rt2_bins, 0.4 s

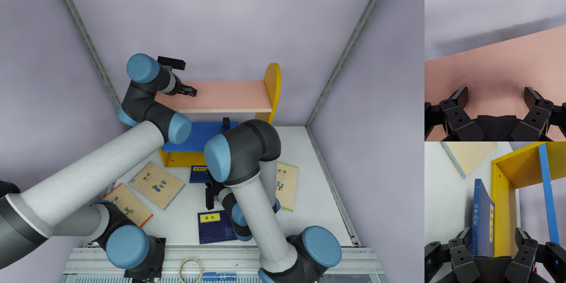R 321 59 77, 77 48 -43, 49 0 87, 62. L 519 153 432, 65 -23 -73, -34 -94 0, 78. Camera -133 32 898, 64 1 -77, 0 -100 -1

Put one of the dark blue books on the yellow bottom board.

0 131 124 126 128 131 128 68 128 128 128 128 128 128 20
